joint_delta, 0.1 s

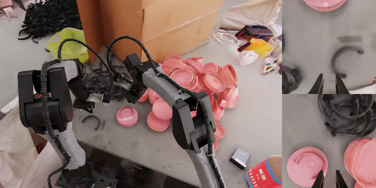R joints 46 138 125 -58 -8 -26, 362 181 74, 12 33 -94, 96 -29 2, 22. L joints 26 98 65 -59 9 106, 270 335 59, 4 -15 -99, -98 -19 -1, 23. Camera -109 -8 717, 61 18 -77, 29 -96 0

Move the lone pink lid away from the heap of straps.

R504513524459484476501 L501497500484502499499
